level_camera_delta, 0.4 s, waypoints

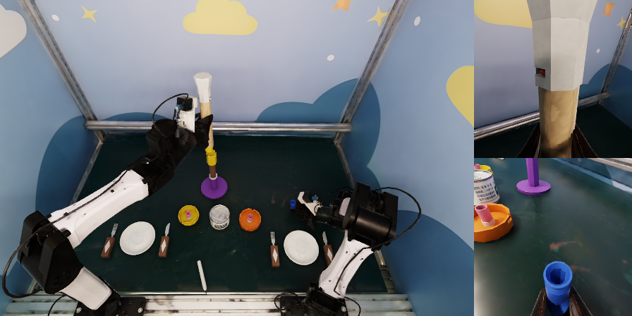R 240 856 463, -80 40 45, 46 -8 89, 21. L -83 494 565, 44 1 90, 90 -8 -44, 31. Camera 885, 2 77 64, 100 -2 0

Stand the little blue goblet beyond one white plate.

R499516493493501509493 L506483505512495503469
